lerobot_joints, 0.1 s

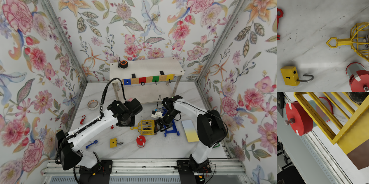R joints 24 102 72 -78 -43 -16, 186 -95 117, -49 53 -69, 34 -62 -71, 79. L joints -50 86 83 -78 -10 -46, 206 108 193, 24 0 -97, -5 -100 -1, 39. Camera -110 31 878, 64 1 -77, 0 -100 -1
{"right_j1.pos": 23.9, "right_j2.pos": 102.1, "right_j3.pos": 72.1, "right_j4.pos": -78.3, "right_j5.pos": -42.9, "right_j6.pos": -16.3, "right_grip.pos": 86, "left_j1.pos": -49.9, "left_j2.pos": 85.7, "left_j3.pos": 82.5, "left_j4.pos": -77.9, "left_j5.pos": -9.9, "left_j6.pos": -45.9, "left_grip.pos": 42}

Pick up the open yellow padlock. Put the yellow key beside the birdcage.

{"right_j1.pos": 31.1, "right_j2.pos": 98.1, "right_j3.pos": 74.5, "right_j4.pos": -78.0, "right_j5.pos": -38.1, "right_j6.pos": -21.6, "right_grip.pos": 87, "left_j1.pos": -36.7, "left_j2.pos": 79.9, "left_j3.pos": 76.6, "left_j4.pos": -78.7, "left_j5.pos": -3.7, "left_j6.pos": -26.6, "left_grip.pos": 43}
